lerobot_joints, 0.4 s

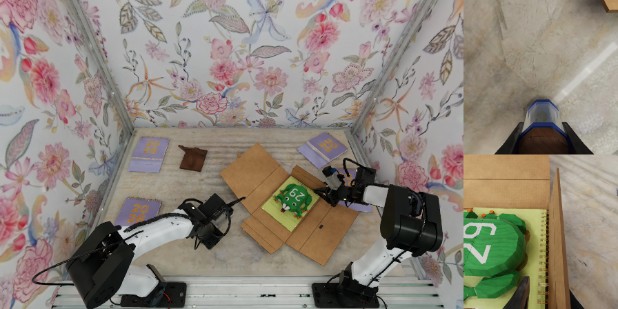R joints -18 101 46 -7 -47 -53, 371 -293 50, 53 61 -59, 74 -67 -2, 26. L joints -43 78 40 -39 1 2, 177 128 37, 15 -17 -97, -72 -69 1, 36. Camera -136 65 878, 64 -1 -77, 0 -100 1
{"right_j1.pos": -17.7, "right_j2.pos": 100.6, "right_j3.pos": 46.4, "right_j4.pos": -7.2, "right_j5.pos": -47.4, "right_j6.pos": -52.7, "right_grip.pos": 28, "left_j1.pos": -43.4, "left_j2.pos": 78.3, "left_j3.pos": 39.9, "left_j4.pos": -38.8, "left_j5.pos": 1.3, "left_j6.pos": 2.0, "left_grip.pos": 39}

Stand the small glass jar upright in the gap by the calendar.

{"right_j1.pos": -17.7, "right_j2.pos": 100.6, "right_j3.pos": 46.4, "right_j4.pos": -7.2, "right_j5.pos": -47.4, "right_j6.pos": -52.7, "right_grip.pos": 28, "left_j1.pos": -45.6, "left_j2.pos": 80.6, "left_j3.pos": 59.1, "left_j4.pos": -55.5, "left_j5.pos": -0.3, "left_j6.pos": -0.8, "left_grip.pos": 34}
